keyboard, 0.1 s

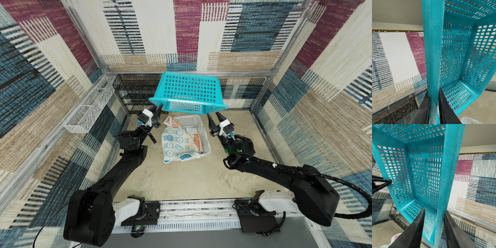R 116 384 369, -46 -58 67, 88 -28 38, 35. L -122 354 394, 55 -51 66, 83 39 -40, 13. Camera 793, -1 78 63, 100 1 0

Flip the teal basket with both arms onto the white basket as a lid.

R> d7 r2 k5 q6 l1 L> x13
